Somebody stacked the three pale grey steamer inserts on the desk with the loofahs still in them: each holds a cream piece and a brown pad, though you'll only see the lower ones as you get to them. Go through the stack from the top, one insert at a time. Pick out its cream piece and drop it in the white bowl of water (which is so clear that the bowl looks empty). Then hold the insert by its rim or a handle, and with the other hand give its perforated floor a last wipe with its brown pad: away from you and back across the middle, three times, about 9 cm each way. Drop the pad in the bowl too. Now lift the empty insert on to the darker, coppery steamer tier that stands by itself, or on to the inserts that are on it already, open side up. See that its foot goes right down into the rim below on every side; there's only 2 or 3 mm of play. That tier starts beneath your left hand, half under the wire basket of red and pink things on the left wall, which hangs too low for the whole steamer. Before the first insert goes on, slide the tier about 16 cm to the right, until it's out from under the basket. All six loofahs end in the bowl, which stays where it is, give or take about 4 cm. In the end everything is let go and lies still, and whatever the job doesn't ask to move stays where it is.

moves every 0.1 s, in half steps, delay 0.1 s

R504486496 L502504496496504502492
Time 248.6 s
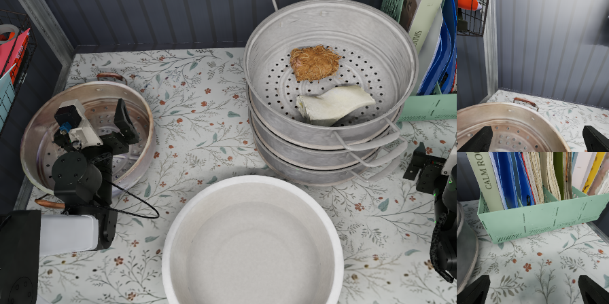C560 R589678344530535589595498469093 L420655365488496599599488511093

R507472491502498500500 L504508494490506505492
R513440483504496502500 L509516485480512507487
R518414479506494502500 L513520479473520512491
R516400477502492502500 L514526473465524517487
R511400483498488502500 L520540470459528519491
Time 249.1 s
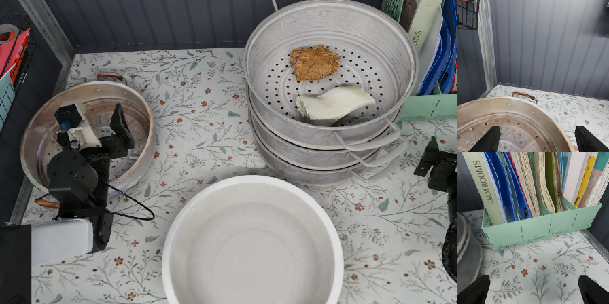C560 R592665341529530591595501469093 L420656363494505600599492507073

R496400496494486506494 L526556468453530521487
R486404503491486511494 L528562468451532522491
R467414510485488517495 L526558468452532524487
R453418515482492523500 L524546470454534523491
R439426518478496530500 L524536468458534523487
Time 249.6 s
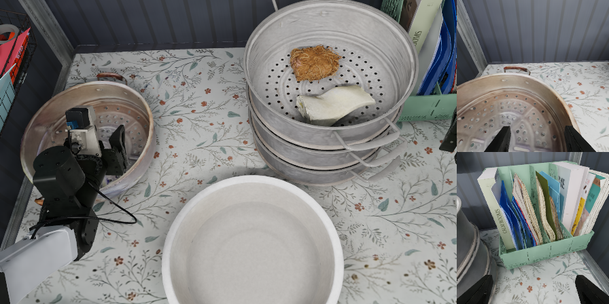C560 R590640344522529593597507475085 L423665357507533594600504491052

R427434519474498534500 L526534466458534523491
R425450521469504536500 L525534460457534521490
R425462519465510539500 L525530458455534521494
R421470520465514539500 L521524456455532519500
R419474518463518539500 L521518454455532519500
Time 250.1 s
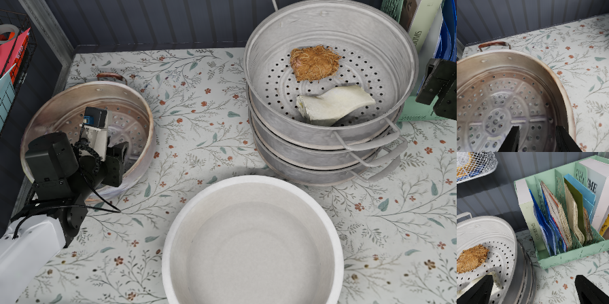C560 R573624351510541591595524479085 L426670352516555582596512474039

R417488518460522535500 L518516451455532517500
R417498518460526533500 L518518449453532517500
R419522514456530527500 L516520449455530515500
R423538512456534523500 L516522451457528513500
R432558505453538519500 L515520455465524511500
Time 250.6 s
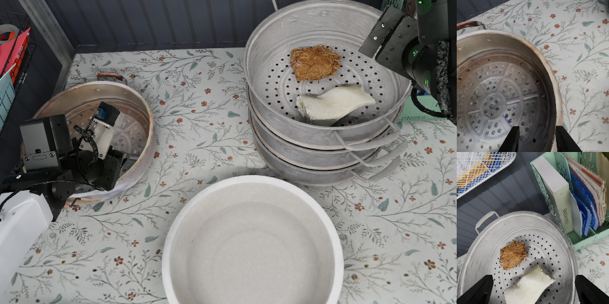C560 R552617360504560580586539466085 L428671346519575563589514456039

R442572498453540515500 L513512465473520508500
R459580487455540511500 L510508475482514505500
R472580480457540509500 L507502485490508503500
R490568473464534505500 L505500492494506502500
R500552472472528502500 L506498496496504502500
